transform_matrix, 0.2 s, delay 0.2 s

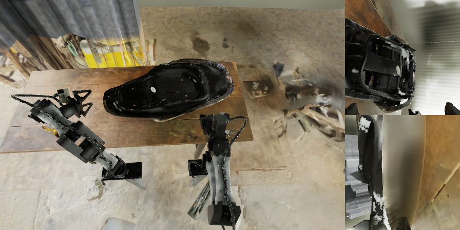R 230 -203 152, 85 22 -48, -44 -22 -87, 0. L 297 344 264, 74 -61 -29, 13 -29 95, 92. Camera -184 -27 989, 46 -2 -89, -5 -100 0
right matrix: 0.300 -0.436 0.849 0.230 -0.950 -0.222 0.222 -0.203 0.092 -0.872 -0.480 0.152; gripper: 0.000
left matrix: 0.660 0.126 0.741 0.297 0.738 -0.294 -0.607 0.344 0.141 0.947 -0.287 0.264; gripper: 0.092

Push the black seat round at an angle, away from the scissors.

right matrix: 0.224 -0.433 0.873 0.234 -0.968 -0.206 0.147 -0.215 0.116 -0.878 -0.465 0.153
left gripper: 0.093
